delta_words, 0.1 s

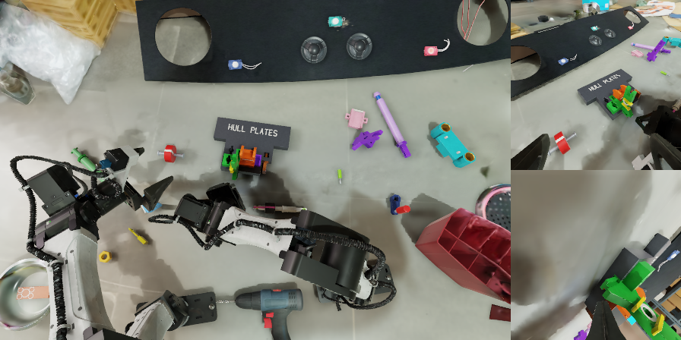R -66 784 203, 11 71 70, -39 -62 68, 0. L -226 605 206, 65 34 68, 73 0 -69, 94. Camera 829, 0 95 31, 100 0 0

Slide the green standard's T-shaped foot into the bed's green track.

R right 2 down 2 away 8 tipnear 1 ccw 1 open 1 L right 0 tipaway 0
